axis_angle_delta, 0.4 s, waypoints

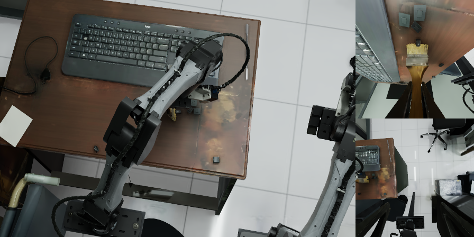R 275 -280 311, 45 -1 -89, -3 -100 -1, 93. L 332 119 101, -9 36 -93, -98 -21 2, 21. Camera -141 7 1467, 30 5 -95, 17 -99 0

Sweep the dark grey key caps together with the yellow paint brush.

right position: 0.0 0.0 0.0
left position: 0.9 -2.4 1.5; rotation: -0.55 -0.74 0.39 6.7; gripper: 0.0
